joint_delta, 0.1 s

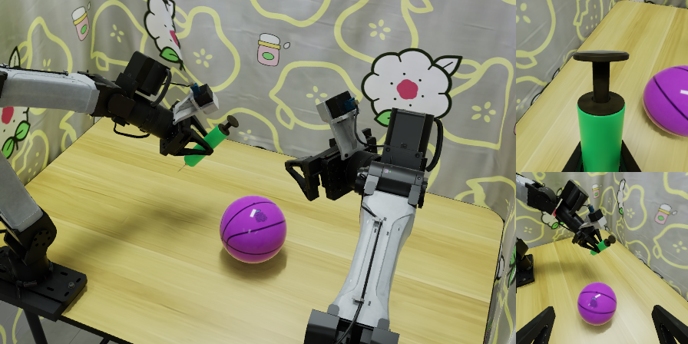R joints 4 42 51 -40 -55 -26, 196 -159 313, 44 85 -30, 89 -46 -1, 94. L joints -22 78 49 -15 27 30, 320 102 171, 44 -66 -61, -87 -48 -11, 30. Camera -552 -379 907, 72 30 -63, 40 -92 1

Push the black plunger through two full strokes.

R502499514480480497501 L522536564444455566470
